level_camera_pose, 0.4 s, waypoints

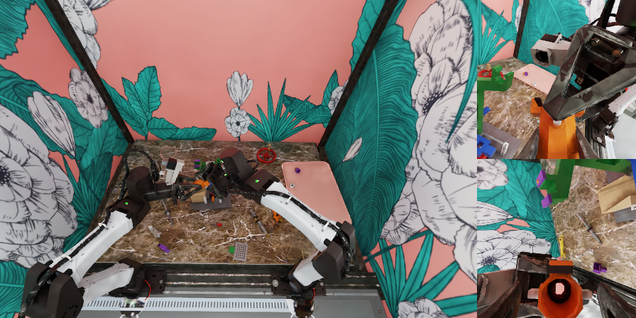R -112 613 390, -77 55 31, 51 83 -22, 73. L -132 620 382, 96 9 26, 28 -41 -87, 34. Camera 910, 1 78 63, 100 -2 0
R472653347423555531551583478073 L467655346596509526528459413034

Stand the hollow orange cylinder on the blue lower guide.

R472653347423555531551583478015 L467655346596509526528459413000
